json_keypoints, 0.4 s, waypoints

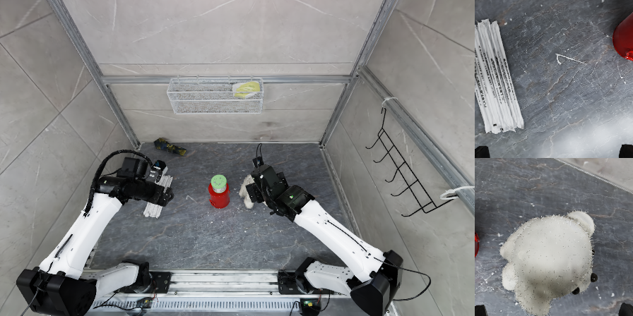R 292 -153 252, 75 5 -66, 28 -93 24, 93. L 272 249 209, 43 -16 -89, -34 -94 0, 94. Camera -121 -57 886, 65 1 -76, 0 -100 -1
{"right": {"points": [202.1, -159.6, 331.3, 276.3, -100.5, 238.5, 307.4, -205.9, 265.2]}, "left": {"points": [220.6, 268.2, 315.8, 252.9, 195.8, 209.4, 291.3, 302.6, 208.9]}}

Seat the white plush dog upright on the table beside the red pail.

{"right": {"points": [205.2, -160.2, 341.0, 284.2, -100.9, 252.2, 312.5, -207.9, 278.9]}, "left": {"points": [220.6, 268.1, 315.9, 252.7, 195.4, 209.5, 291.3, 302.5, 208.9]}}
